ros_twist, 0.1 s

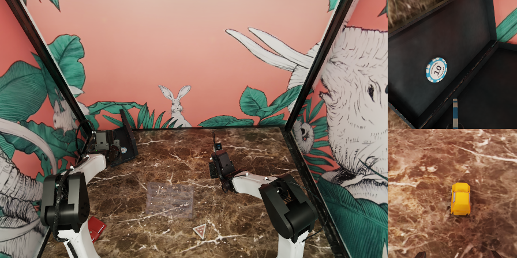R 453 -129 69, 75 7 -66, 12 -99 4, 50. L 534 354 107, 71 14 -69, 69 3 72, 2. Camera -91 -18 893, 69 0 -73, -2 -100 -2

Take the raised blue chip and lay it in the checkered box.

right_twist: {linear: {x: 0.000, y: 0.000, z: 0.000}, angular: {x: 0.00, y: 0.00, z: 0.00}}
right_gripper: {position: 0.049}
left_twist: {linear: {x: 0.000, y: 0.000, z: -0.003}, angular: {x: 0.00, y: 0.00, z: 0.00}}
left_gripper: {position: 0.000}
